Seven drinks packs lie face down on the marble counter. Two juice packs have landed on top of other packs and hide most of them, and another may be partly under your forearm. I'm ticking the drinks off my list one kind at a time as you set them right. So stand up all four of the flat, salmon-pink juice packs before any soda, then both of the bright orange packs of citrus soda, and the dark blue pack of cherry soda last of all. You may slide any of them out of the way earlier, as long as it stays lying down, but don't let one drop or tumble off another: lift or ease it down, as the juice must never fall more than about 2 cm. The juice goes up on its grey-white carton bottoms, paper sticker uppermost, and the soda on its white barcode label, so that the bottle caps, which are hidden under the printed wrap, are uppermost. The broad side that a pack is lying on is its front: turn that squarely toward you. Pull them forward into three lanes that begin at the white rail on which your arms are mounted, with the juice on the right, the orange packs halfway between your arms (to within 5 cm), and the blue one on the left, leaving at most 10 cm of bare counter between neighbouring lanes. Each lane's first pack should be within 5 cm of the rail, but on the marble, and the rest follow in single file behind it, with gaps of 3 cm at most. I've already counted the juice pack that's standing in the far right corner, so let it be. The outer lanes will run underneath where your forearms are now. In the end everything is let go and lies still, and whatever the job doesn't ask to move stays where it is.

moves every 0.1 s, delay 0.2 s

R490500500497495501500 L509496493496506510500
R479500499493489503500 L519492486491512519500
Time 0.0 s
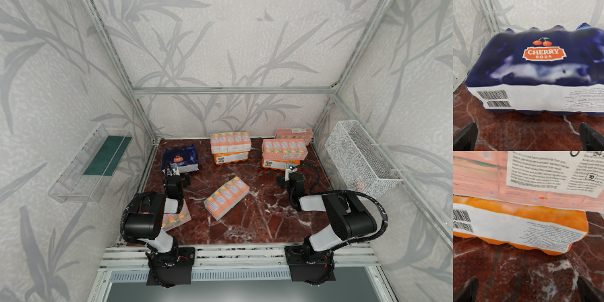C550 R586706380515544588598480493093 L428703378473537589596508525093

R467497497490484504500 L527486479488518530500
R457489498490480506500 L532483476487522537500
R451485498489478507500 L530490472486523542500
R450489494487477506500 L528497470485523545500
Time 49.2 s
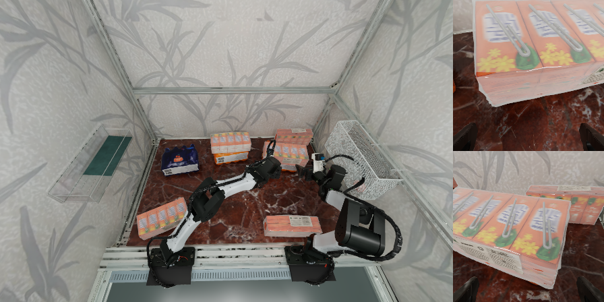C550 R603685382477531592597503524092 L558691385541555573590487459094

R495505484507508451500 L404466514496496513500
R494505493507509449500 L404478511495497514500
R496503497508510447500 L406482506495499514500
R495502502509511445500 L406480503496499513500
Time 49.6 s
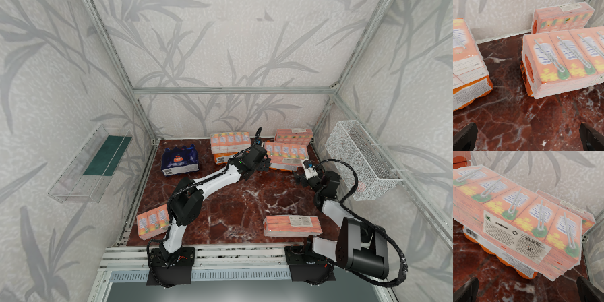C550 R596685376483530594589463528092 L539676386540559570590488458094

R495500504510511444500 L405476500498499511500
R494502508511512443500 L403474498500499510500
R495502510511513443500 L402476496501498510500
R499500512512514448500 L410479495502498509500
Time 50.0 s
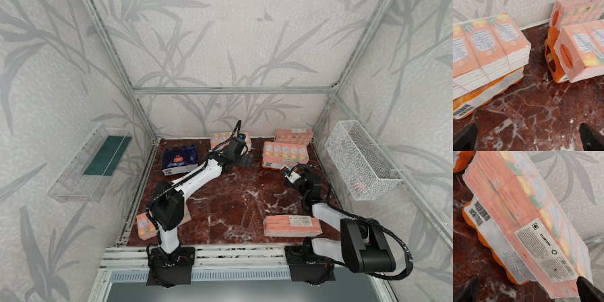C550 R584688377492529595556422528092 L517670387538565566590492457094

R503495513513515454500 L419483494502498509500
R514485509513515469500 L442491493501498508500
R520476506513514483500 L461497494500498507500
R523468505513513493500 L472501494500497507500
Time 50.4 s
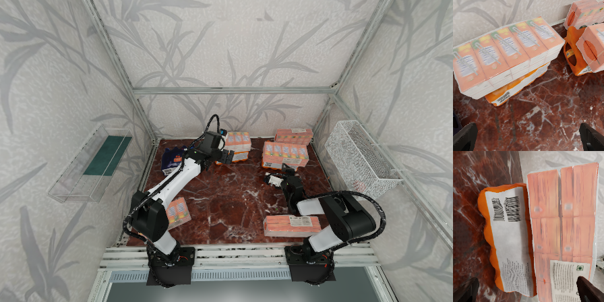C550 R574698380502527596510404526092 L496663387537564567590494456094

R520473503510511498500 L474502495500496506500
R518480502508510499500 L473501496500494506500
R517482502507510500500 L472499497501494506500
R514484501506509501500 L476496498501494505500
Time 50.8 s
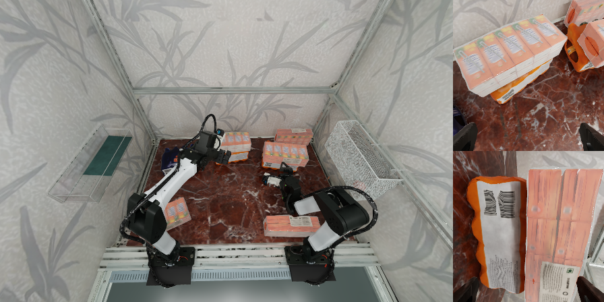C550 R575695381507520598500402520092 L494664386538565565588495453094

R511488500504507501500 L481495501502495504500
R508493500503504501500 L489498502501496503500
R505497500 L495502501
R502501500 L498502501
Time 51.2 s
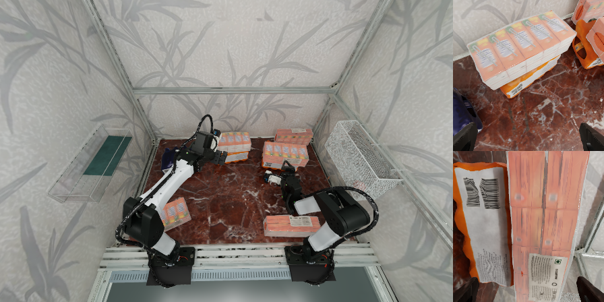C550 R578691382514515598501401515092 L489662385534566567590499456094

R500503499
R499504499
R499504499
R499504499
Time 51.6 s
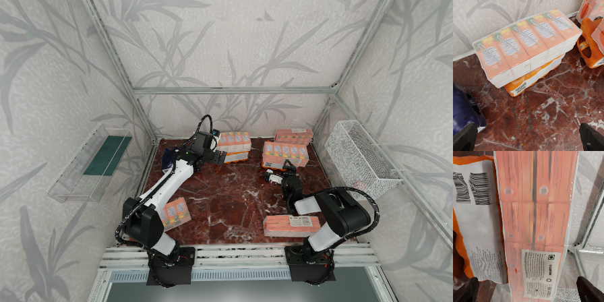C550 R579690382515513598502401513092 L487663385531567568591500458094

R499504499
R499503499
R499503499
R499503499
R499503499
R500503499
R500503499
R500503499
R500503499
R500503499
R502503504
R505503509
R505503514
R503501518
R499496521
R499495521
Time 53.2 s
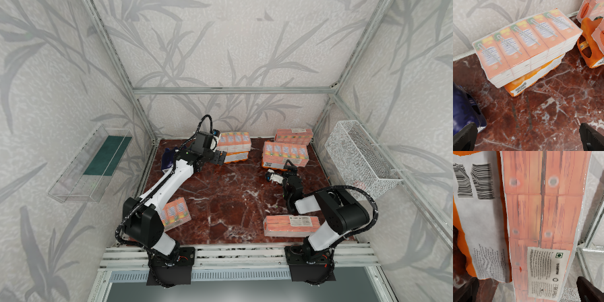C550 R581691383517515598502401515092 L487663385531567568591500458094

R499497520
R500498519
R500499518
R500497517
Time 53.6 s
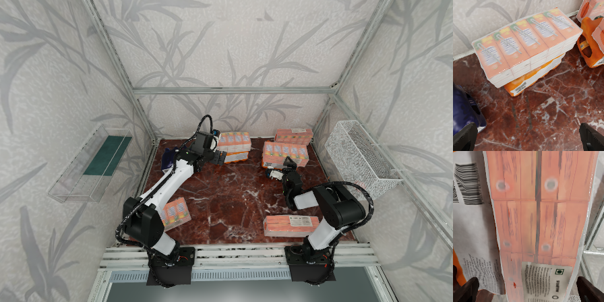C550 R582691388516514598503401514092 L487663385531567568591500458094

R499497515
R499498514
R499498514
R500498515
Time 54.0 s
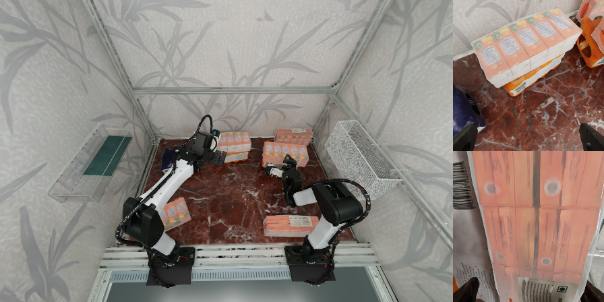C550 R582691392516514598503401514092 L488663385531567567591500458094

R500498513
R499498510
R498499507
R498498506500499499460
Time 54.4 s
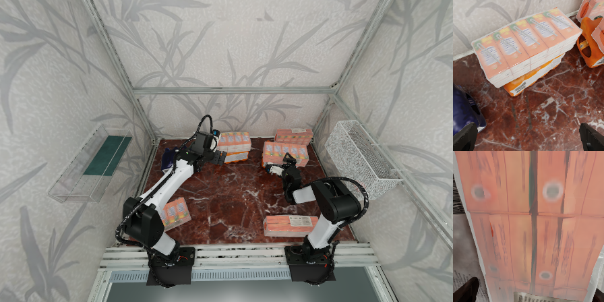C550 R583691394516514598503401514092 L488663385531567567591500458094

R498497506500499499460
R499502505498499498460
R499504504497499498460
R498504503497499498460
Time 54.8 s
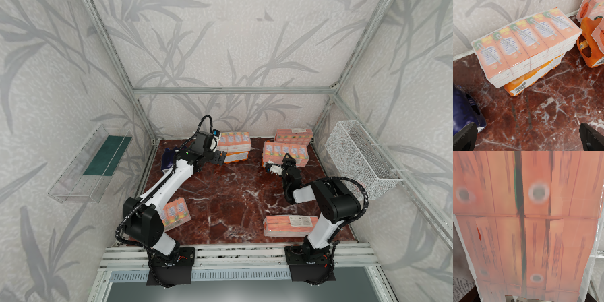C550 R583689395516512598504401512072 L488663385531567567591500458094

R499504503498499498460
R499504502
R499504501
R499504500
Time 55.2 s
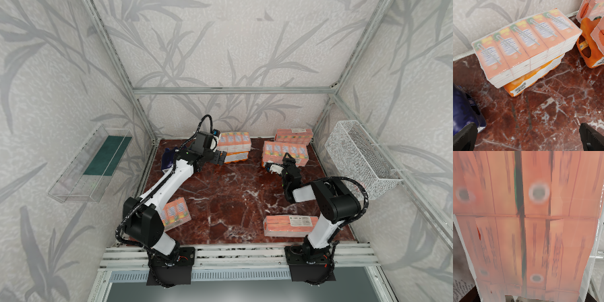C550 R582689396516513598504401513072 L488663385532567568591500458094

R499504500
R499504500
R499503500
R499503499
R499503499
R499503499
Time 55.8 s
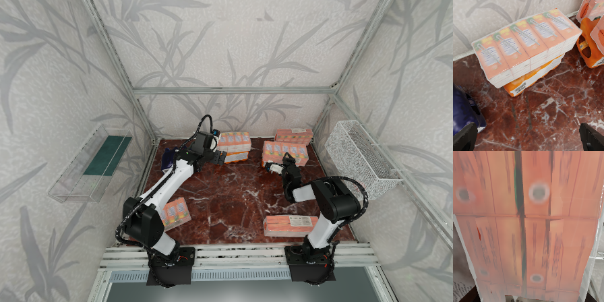C550 R582689396516513598503401513072 L488663385532567568591500458094

R499503499
R499503499
R499503499
R500503499
R500503499
R500503499
R500503499
R500503499
R500503499
R500503499
R500503499
R500503499
R500503499
R500489501503500500490
R500475502508500502490
R500462503511500502490
R499450504515500503490
R499451504515500503490
R500452504515501503490
R501452504515501503490
R501452504515501503490
R501452504515501503490
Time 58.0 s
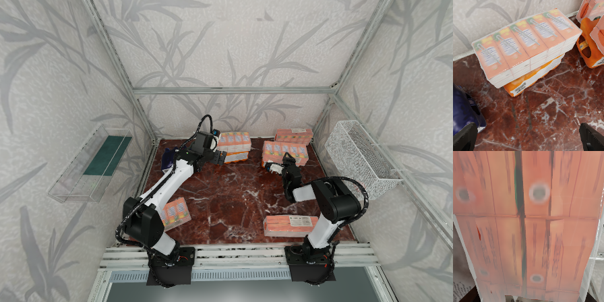C550 R582689396515513598503401513072 L488663385532567568591500458094

R501452504515501503490
R501453502516501503490
R501454501516501503490
R501456501516501504490
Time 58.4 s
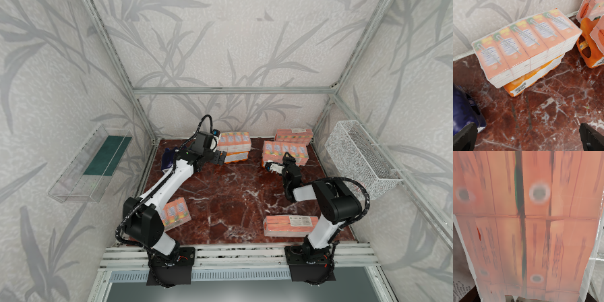C550 R582689397515515598503401514072 L488663385532567568591500458094

R501456501516501505490
R501457501517501505490
R501457501517501505490
R501457502517501505490
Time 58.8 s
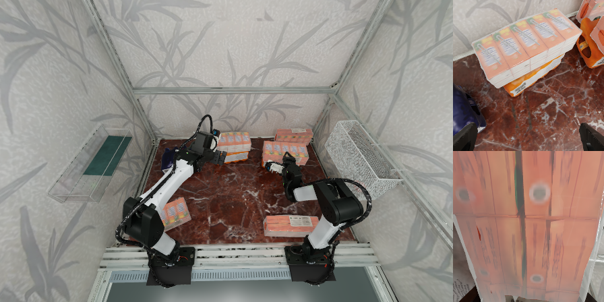C550 R582688396515515598501401515072 L488663385532567568591500458094

R501458502517501505490
R501458502517501505490
R501459502517501505490
R501460502517501505490
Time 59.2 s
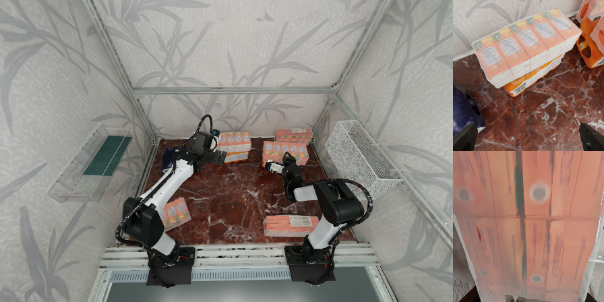C550 R582688396515515598501401515072 L488663385532567568591500458094

R500461502517501506490
R500461502517501506490
R499451500515500505490
R497441497514499504490
R493435485504498505490
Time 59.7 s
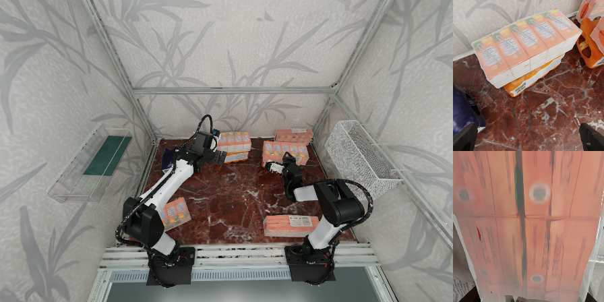C550 R582688396515516598500401516072 L488663385532567568591500458094

R489431475497498506490
R486442466487497506490
R485456464480498507490
R489485461471499506490
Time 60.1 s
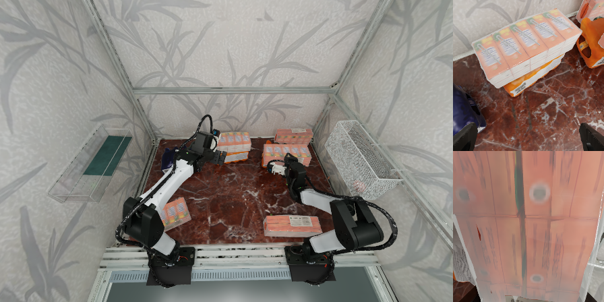C550 R581682387513529595496405530072 L488663385532567568591500458094

R493513454463500505490
R498539442455501504490
R501554432450502503490
R502554423447503502490
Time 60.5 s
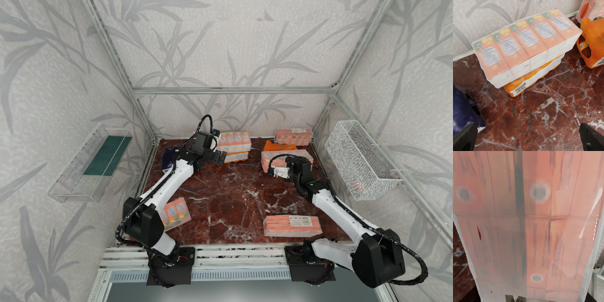C550 R577677373506557582495418557072 L488663385532567568591500458094

R502547419447505502490
R499533428452506503490
R496526436455506504490
R495521443459506504490
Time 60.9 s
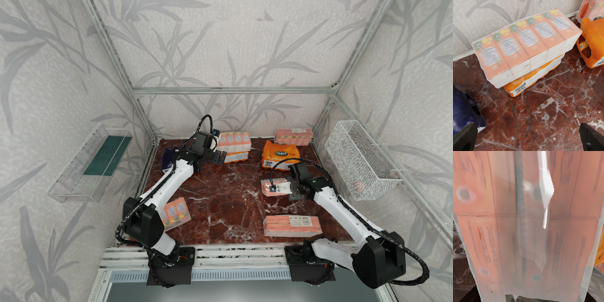C550 R577692349504590543494457590072 L488663385532567568591500458094

R495520444460505503490
R499516453467505501490
R503514460473505498490
R506511466477505497490
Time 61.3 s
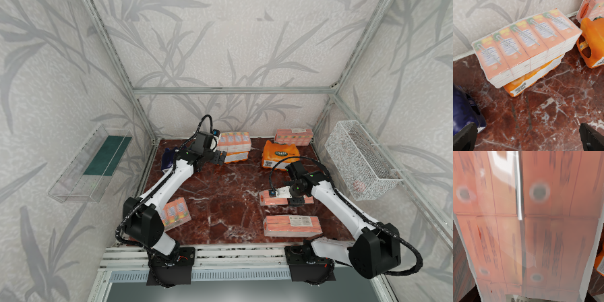C550 R574696339498598520496480598072 L488663385532567568591500458094

R507510469479505496490
R507509469479504496490
R506509469479504496490
R507510469480503496490
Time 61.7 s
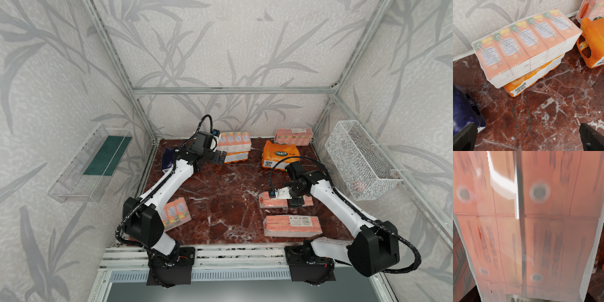C550 R574697337497599516497484599072 L488663385532567568591500458094

R507509468481502496490
R508507468483501496490
R508504470486500496490
R508502474488500497490
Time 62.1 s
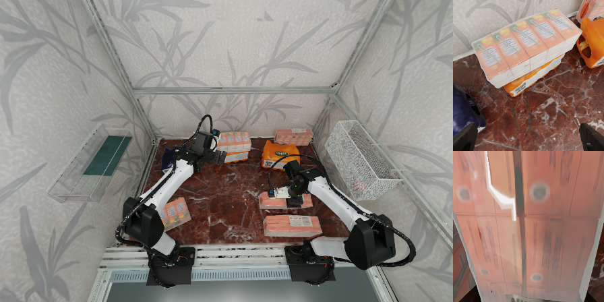C550 R574698337498600509500491600072 L488663385532567568591500458094

R507501478490500497490
R506501481492500498490
R504501485493499498490
R504501488495500498490
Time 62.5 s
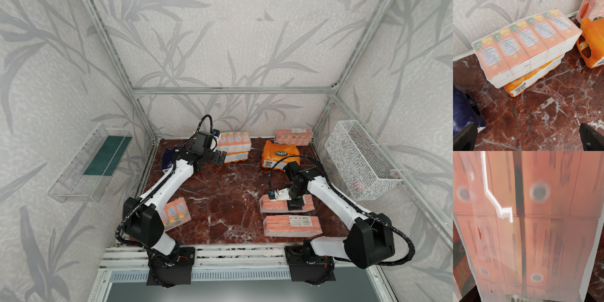C550 R575699333499600503501497600072 L488663385532567568591500458094

R502500491496499499490
R502500495
R502500497
R501500498
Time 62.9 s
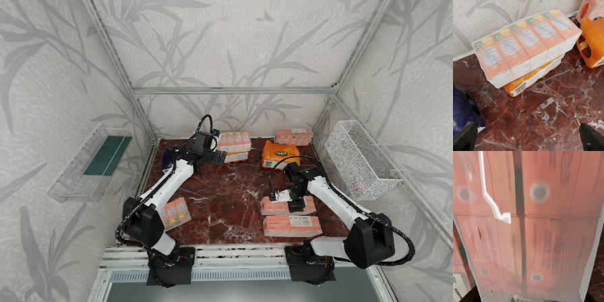C550 R575699331500600500501500600072 L488663385532567568591500458094

hold
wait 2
R500508500
R500514500
R500517500
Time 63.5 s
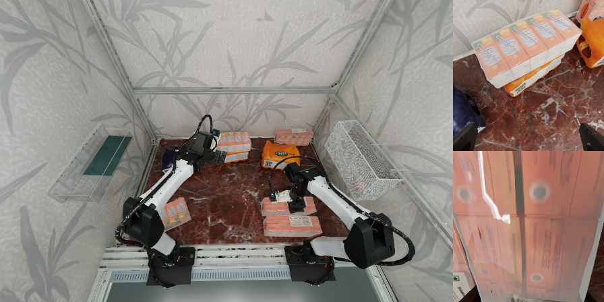C550 R575699330501600499500501600072 L488663385532567568591500458094

R501521497
R501524496
R501523495
R502522495
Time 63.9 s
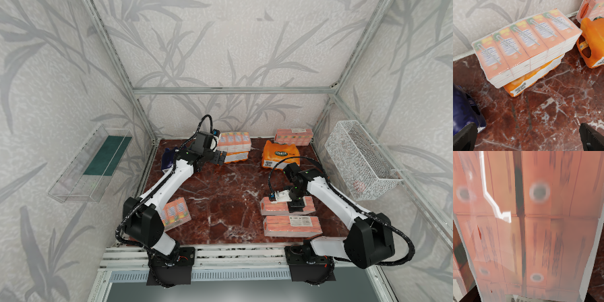C550 R575700331500600501500499600072 L488663385532567568591500458094

R502521494
R501522494
R502522494
R502521494
